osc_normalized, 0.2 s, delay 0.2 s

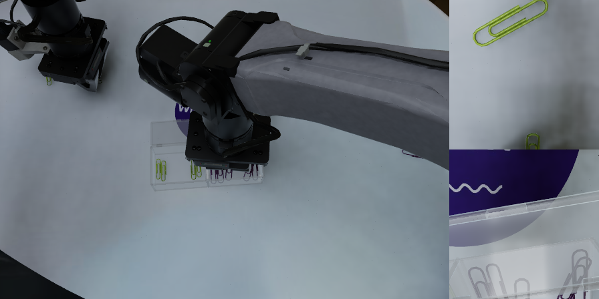R 243 1 30, -2 -2 -100, -12 -99 2, 9. L 398 215 14, -3 1 -100, 97 -25 -3, 24. Camera 55 18 567, 36 -2 -93, -4 -100 0

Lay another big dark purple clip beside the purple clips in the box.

[-0.002, -0.003, 0.001, 0.001, 0.000, -0.007, 0.91, 0.000, 0.000, 0.000, 0.000, 0.000, 0.000, 0.50]
